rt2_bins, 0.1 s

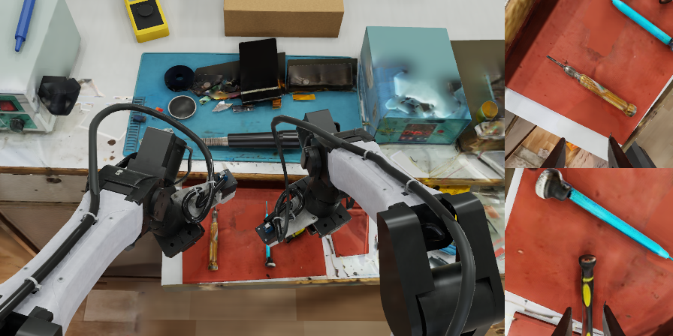R 299 -111 27, -7 11 -99, 85 53 0, 23. L 272 94 78, 15 -25 -96, -84 -54 1, 34. Camera 6 -2 837, 45 -1 -89, 0 -100 1

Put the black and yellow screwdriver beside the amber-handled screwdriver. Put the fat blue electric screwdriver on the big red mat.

0 128 128 134 128 128 128 188 128 128 128 128 128 128 161
